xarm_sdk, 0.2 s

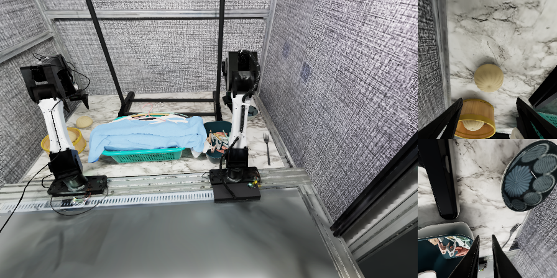R 332 -359 105, -3 -18 -98, 8 -98 18, 20. L 436 452 100, -2 0 -100, 26 -97 0, 86. Camera -496 -160 669, 75 -6 -66, -8 -100 0
right.set_servo_cartesian([332.5, -359.2, 104.7, 169.7, 2.3, 4.2])
right.set_gripper_position(183)
left.set_servo_cartesian([436.0, 452.1, 99.8, 180.0, 1.0, 14.8])
left.set_gripper_position(794)

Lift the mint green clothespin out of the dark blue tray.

right.set_servo_cartesian([300.1, -328.5, 110.6, 171.9, 0.8, 10.3])
right.set_gripper_position(181)
left.set_servo_cartesian([434.7, 451.8, 103.8, 179.9, 1.0, 14.8])
left.set_gripper_position(797)
